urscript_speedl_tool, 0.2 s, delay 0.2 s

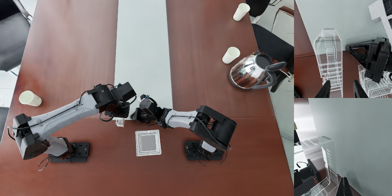R -73 859 163, -75 65 6, 65 76 -9, 1. L -109 746 158, 12 99 -3, 99 -13 -10, 37. Camera 874, 1 95 30, 100 -1 0

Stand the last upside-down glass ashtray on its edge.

speedl(in_tool([-0.001, -0.039, -0.019, 0.13, 0.01, -0.02]), a=5) # right
rq_move(254) # right
speedl(in_tool([-0.001, 0.004, -0.041, 0.00, 0.00, 0.00]), a=5) # left
rq_move(158) # left
